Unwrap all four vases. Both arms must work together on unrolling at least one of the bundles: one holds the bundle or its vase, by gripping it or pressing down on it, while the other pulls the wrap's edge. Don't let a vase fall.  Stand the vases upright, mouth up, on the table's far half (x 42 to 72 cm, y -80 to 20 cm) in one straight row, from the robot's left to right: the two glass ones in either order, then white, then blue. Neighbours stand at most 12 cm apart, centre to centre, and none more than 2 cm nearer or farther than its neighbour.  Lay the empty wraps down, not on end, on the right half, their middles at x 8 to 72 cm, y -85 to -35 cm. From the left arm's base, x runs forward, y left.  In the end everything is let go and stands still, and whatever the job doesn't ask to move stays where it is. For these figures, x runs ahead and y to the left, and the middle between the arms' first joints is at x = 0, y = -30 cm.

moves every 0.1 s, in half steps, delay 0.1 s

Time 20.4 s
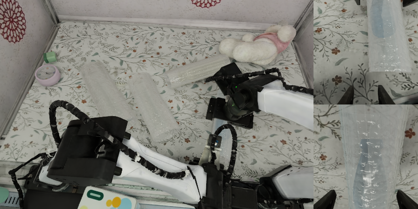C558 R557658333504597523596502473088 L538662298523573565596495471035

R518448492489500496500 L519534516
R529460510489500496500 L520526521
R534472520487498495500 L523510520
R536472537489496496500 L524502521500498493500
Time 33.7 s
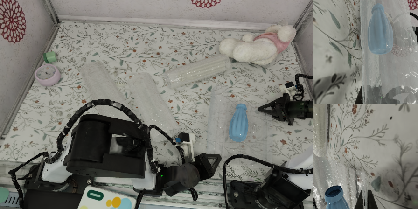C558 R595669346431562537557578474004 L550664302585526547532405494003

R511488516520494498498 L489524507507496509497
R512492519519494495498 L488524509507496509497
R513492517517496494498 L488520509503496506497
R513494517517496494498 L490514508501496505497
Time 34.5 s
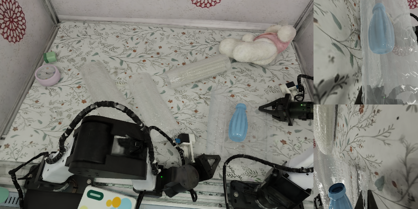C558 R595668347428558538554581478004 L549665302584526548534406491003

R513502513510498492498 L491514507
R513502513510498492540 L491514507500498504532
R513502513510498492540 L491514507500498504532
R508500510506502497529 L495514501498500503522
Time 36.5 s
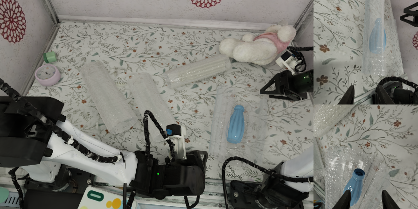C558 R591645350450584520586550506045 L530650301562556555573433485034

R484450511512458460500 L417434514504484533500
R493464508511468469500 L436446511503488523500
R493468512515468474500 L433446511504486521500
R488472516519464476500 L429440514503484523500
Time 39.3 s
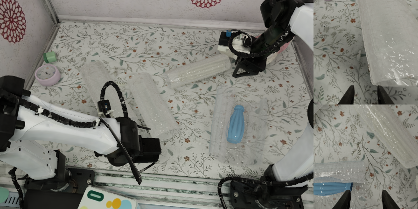C558 R565634364470594513531497595045 L460660321463571560592518535034

R490506573535448495500 L525500501501502487500
R487508576536446498500 L517494499499502490500
R486506575537444501500 L511492497500502493500
R485504577538444502500 L509492496
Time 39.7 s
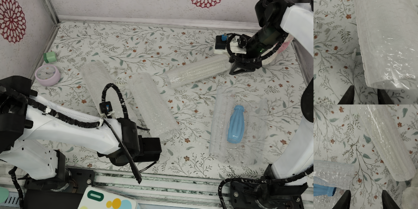C558 R564638371467593514511489599045 L462661322466572560593515535034

R488496560532458500500 L508492498
R490494557531460502500 L508492498
R492492553530464501500 L505494499
R492494556530464501500 L505496499
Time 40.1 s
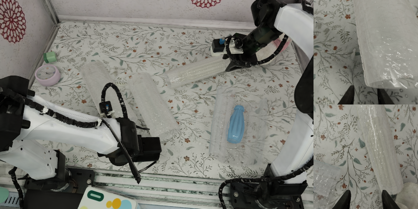C558 R561641377462591516491480598045 L462660322467572560593514535034

R497494545523474500500 L504498498
R497492540521478501500 L503498499
R498490538521480501500
R497490540521480501500
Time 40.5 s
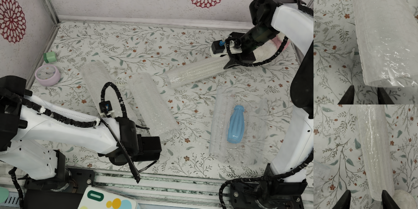C558 R560642381459590516480474594045 L462660322468573560593512535034

R498494538519480500500
R498494538519480500500
R499494537519480500500
R501490531516486500500
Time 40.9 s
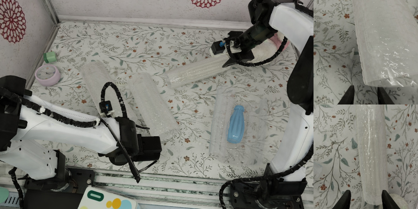C558 R560643384457589516472470591045 L463660322468573560593512535034

R501488526514490499500
R501486522514494499500
R501486522513496498500
R502486520512496500500
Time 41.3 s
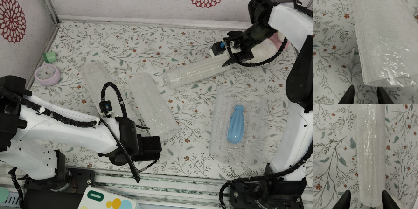C558 R560644385456588516469468589045 L463660322468573560593512535034

R502486520510498499500
R503488518510498499500
R502492513507500500500
R503498506
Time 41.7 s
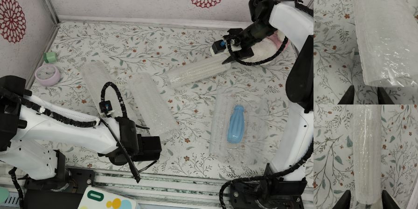C558 R560642387455587519468464588045 L462660322468573560593513535034

hold
hold
hold
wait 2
R498500499500500500540 L501518498503494499500
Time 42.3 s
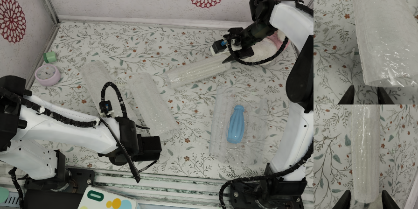C558 R560642387456587520468463587045 L462660322468573560593513535034

R498500499500500500540 L501536494504490498500
R485526505498498499529 L497542501505490496500
R471552510498498499509 L494540510505490496500
R467562513498498499505 L490530513505492496500
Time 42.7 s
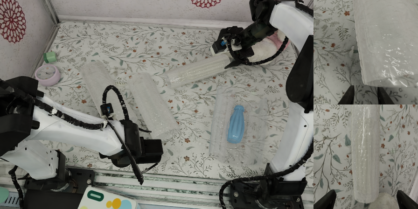C558 R560643388456587521467463587090 L463663321466572560592512537034

R461580512 L487524525504494498500
R460582513497500498500 L482522534
R471564510 L483518529
R474560513 L492510521
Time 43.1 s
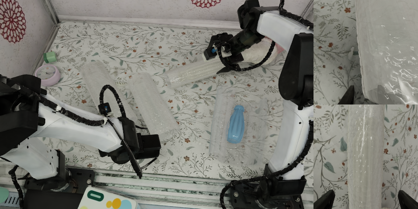C558 R554653390455587519465463586092 L461666324465573558591511540034

R478554510 L497506512504504500500
R479554508 L497504510506502501500
R485548503495504497500 L495504509506500501500
R487544499495504497500 L492502509506500501500
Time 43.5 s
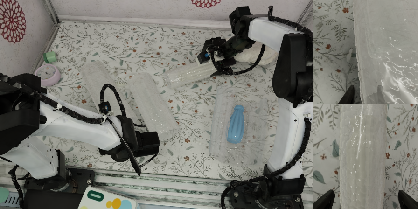C558 R550659392454587520465462586092 L461667325466574559591511539034

R489538498496504495500 L493502508
R489536498496504495500 L495502504
R489538496496504495500
R490540494493504496500
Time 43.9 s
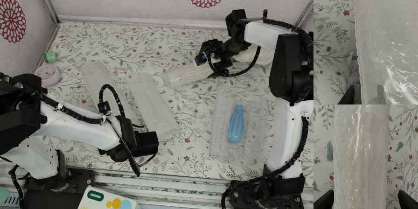C558 R549662393454586520465461585092 L460667326466572560591510539034

R491540495493504496500
R491538495493504496500
R491532495495502497500
R494524494496502495500
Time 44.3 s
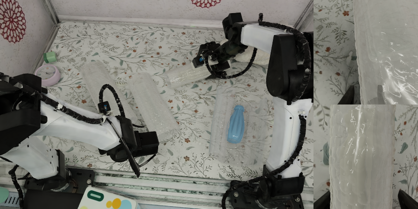C558 R547666394454587520465462586092 L461667326466572561591510539034

R497520494496502495500
R498518492496504495500
R498518492496504495500
R498518492495504497500
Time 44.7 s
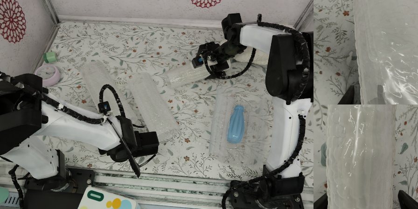C558 R547666394454587520465462586092 L460667326466572561591510539034

R499516490495502497500
R501512494
R503508495
R502504497
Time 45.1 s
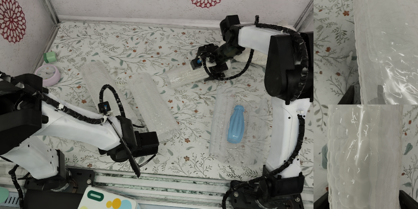C558 R547668393456588519466464587092 L460667326466572561591510539034

hold
hold
hold
hold
R500500500500500500460 L500500500500500500466
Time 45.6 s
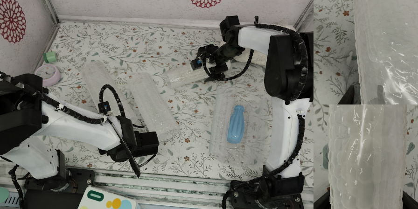C558 R547668393456588519466464587092 L460667326466572561591510539034

R498500499500500500460 L500500500500500500466
R498500499500500500460 L500500500500500500485
R500500500500500500460 L500508493494500499492
R500500500500500500460 L500508493494500499492
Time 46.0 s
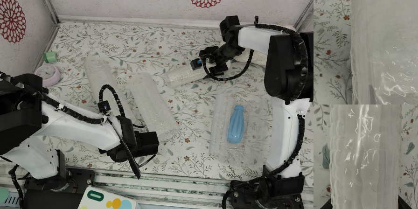C558 R547668393456588519466464587067 L460666327466570563591509540008

R498500499500500500460 L500508493492500498492
R488490497500516500490 L487484495494504494492
R475480495500532500490 L475460495496510491492
R465474493498548499490 L464438497498514487493
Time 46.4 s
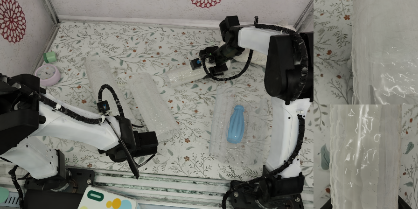C558 R546668393456588521468464588067 L459665327467571562592508539007

R461468495498556499490 L463422504502518489494
R465466505500560500490 L464416509505520491494
R474466513504564500490 L458418508506520497494
R482466519507566500490 L452420506506520501495
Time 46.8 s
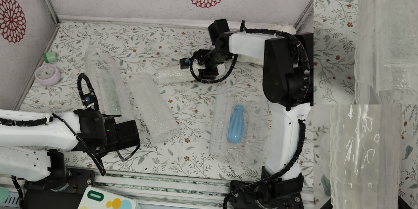C558 R539668390463589526488468594067 L455654326481575564595497532006

R484464523508568498490 L448422506507518504495
R485464526510568499490 L452422506506514506495
R486462527510568499490 L456420507507510504495
R490462524511568497490 L464418506507508504495
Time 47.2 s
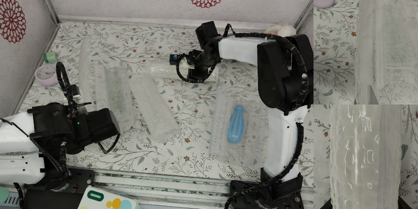C558 R533668390471590533514470594067 L448645326488575565597494524005

R492462525512570495490 L465420507507504504495
R496462523512570495490 L466424506507502504495
R498460522510570494490 L466424506508500502495
R504462521511570493490 L469422505509500501495
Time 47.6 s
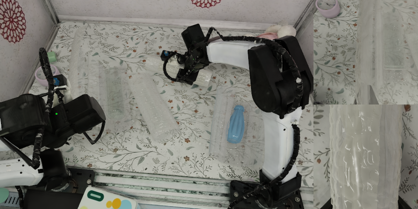C558 R527667389484590540542470585067 L443634326490575565598495521005

R505466519513572494490 L467422504510500499495
R504472514512570495490 L466420506510498499495
R503474511512568495490 L466424506510498499495
R508474514512552495490 L475438506510498499495
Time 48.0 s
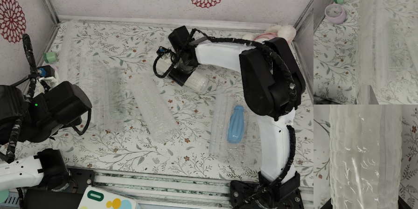C558 R525667388497591542562468572067 L439626325489575565598496521005

R513480513512546495490 L478444506510498499495
R515482509512542495490 L480448507510498499495
R515484509510540494490 L482446508511498497495
R514484511510534494490 L487452506512500495495
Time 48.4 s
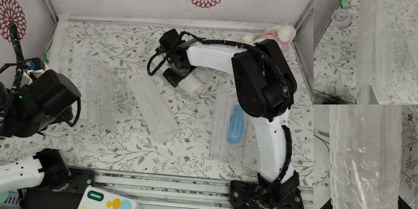C558 R524667386506590543575467558067 L435621325487575564598498522005

R515488509509530493490 L493462508510500494495
R514490504507528492490 L496470507510500494495
R514492504506528494490 L499472509511500493495
R516494500506526494490 L501472510511500493495
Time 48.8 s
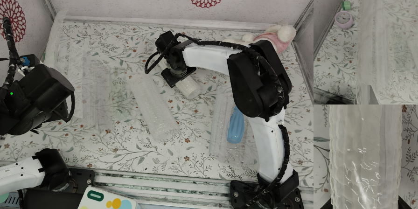C558 R523668386511589543582467547067 L434619325487576564598499521005

R517496499504526493490 L501472510514498492495
R516496500504520493490 L503472511514498492495
R514496504504516493490 L503474511514498492495
R511496504503510495490 L501480510510496494495
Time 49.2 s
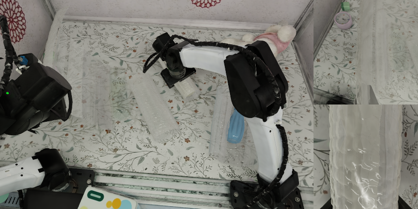C558 R524668385517589543585465539067 L434617325488575565598498520005

R509496505502506497490 L501488510509496496495
R508496507502506497490 L500494507505498499495
R508496507502504497490 L500498504
R506496506
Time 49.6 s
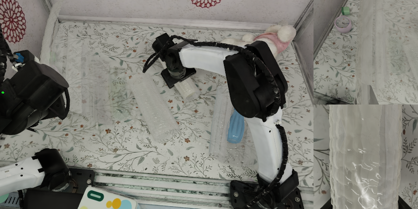C558 R525668384518589543586465537067 L434615326489573568598495521005

R506494506
R504496505
R502496504
R501496503
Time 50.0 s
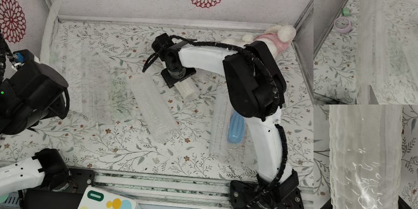C558 R525668385519588543586464536067 L434615326489572568598494521005

R501496503
R501496503
R499496502
R499496502
R499496502
R499496502
hold
R499496502
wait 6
R500498500502500501522
